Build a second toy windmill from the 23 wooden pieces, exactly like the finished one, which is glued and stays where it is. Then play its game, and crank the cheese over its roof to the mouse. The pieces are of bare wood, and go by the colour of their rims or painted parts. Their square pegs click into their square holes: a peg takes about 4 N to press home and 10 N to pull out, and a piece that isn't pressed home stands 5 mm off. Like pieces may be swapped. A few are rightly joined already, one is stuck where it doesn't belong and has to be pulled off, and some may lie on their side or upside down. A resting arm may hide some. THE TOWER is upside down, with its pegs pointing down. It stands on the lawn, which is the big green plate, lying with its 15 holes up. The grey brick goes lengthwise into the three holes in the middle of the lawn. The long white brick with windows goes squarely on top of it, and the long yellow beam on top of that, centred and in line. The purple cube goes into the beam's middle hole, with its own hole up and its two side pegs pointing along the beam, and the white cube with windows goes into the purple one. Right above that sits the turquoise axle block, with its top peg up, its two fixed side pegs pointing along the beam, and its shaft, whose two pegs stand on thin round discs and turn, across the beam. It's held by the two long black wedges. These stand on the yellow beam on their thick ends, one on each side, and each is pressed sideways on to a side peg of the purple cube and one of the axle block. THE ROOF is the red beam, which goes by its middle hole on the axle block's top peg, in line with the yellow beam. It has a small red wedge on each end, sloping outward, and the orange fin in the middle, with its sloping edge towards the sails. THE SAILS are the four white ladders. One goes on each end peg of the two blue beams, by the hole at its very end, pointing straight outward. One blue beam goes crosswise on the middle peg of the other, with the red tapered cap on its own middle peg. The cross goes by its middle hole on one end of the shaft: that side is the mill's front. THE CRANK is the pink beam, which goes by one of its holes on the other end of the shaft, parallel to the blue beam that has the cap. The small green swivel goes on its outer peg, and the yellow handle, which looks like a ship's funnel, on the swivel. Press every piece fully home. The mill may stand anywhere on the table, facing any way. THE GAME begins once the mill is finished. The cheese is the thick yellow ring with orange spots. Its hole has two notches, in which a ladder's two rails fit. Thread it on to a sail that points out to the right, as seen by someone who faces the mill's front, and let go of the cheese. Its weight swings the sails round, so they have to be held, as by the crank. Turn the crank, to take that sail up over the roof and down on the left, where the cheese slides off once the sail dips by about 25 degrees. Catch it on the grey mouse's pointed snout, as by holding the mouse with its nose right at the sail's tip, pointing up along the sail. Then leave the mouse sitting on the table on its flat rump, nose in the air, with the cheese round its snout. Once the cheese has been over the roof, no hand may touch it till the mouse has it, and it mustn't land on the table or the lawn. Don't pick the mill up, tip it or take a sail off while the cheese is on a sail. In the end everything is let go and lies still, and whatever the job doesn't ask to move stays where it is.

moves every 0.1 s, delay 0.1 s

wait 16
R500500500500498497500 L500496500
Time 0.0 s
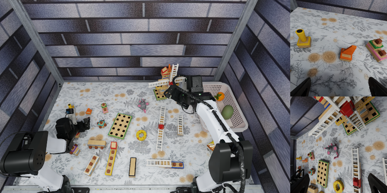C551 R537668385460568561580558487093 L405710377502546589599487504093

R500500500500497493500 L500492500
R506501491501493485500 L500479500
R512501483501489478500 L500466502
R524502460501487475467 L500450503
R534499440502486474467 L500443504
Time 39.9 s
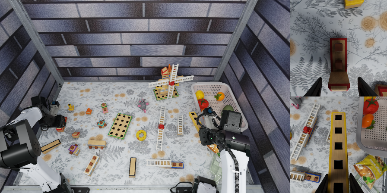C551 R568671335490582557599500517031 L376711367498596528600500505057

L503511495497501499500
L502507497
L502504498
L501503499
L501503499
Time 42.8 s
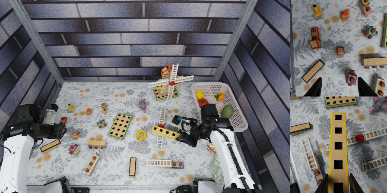C551 R535682334441578519533502594031 L401675340505585552599501488057

R424527496498475507490 L519487481504505498500
R421529496498474507490 L514492486503504498500
R417530496498472507490 L508496492502502498500
R415530496499470507490 L506498495
R417524498501469508490 L504497497
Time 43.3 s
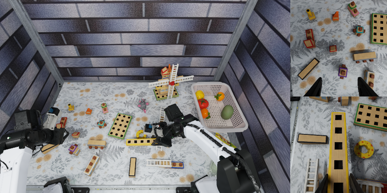C551 R504696333437577491494506600031 L405673335509584554599500484057

R420518499502468509490 L503497497
R437514497502468509490 L503497497
R453513493500469508490 L503496497
R476513489498476506490 L503497497
R491515484496483504490 L503497497
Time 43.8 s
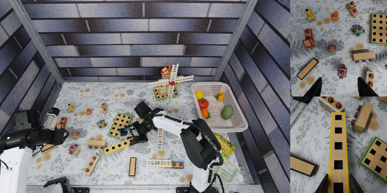C551 R478703338438574474458497591031 L405673335509584554599500484057

R501515480494489502490 L503496497
R502514481494493501490 L503496497
R502511482493495500490 L503496498
R502510482493496500490 L503496498
R503509482493497499490 L502496498
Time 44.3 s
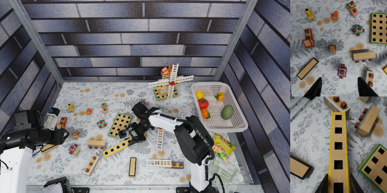C551 R478706337438573471452495588031 L405673335509584554599500484057

R503508482492497499490 L502496498
R503508482492497499490 L502496498
R503508482492497499490 L503496498
R503508482492497499490 L503496498
R503508482492497499490 L502496498
R503508482492497499490 L502497498
R504507484493498499490 L502497498
